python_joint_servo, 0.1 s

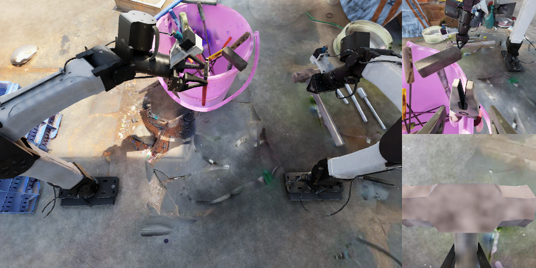R joints -7 88 64 -49 -7 -18, 333 -421 113, 31 10 -95, 20 -98 -3, 21. L joints -45 94 83 -19 39 22, 257 -5 302, 4 -92 -38, -100 -2 -4, 52. Camera -88 8 745, 36 -1 -93, -2 -100 0
right.servo_j([-0.128, 1.537, 1.121, -0.849, -0.131, -0.309])
right.gripper.move(0.021)
left.servo_j([-0.779, 1.632, 1.452, -0.329, 0.683, 0.377])
left.gripper.move(0.052)

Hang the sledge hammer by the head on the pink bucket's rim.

right.servo_j([-0.056, 1.441, 1.258, -0.934, -0.295, -0.336])
right.gripper.move(0.000)
left.servo_j([-0.755, 1.602, 1.497, -0.402, 0.691, 0.358])
left.gripper.move(0.075)
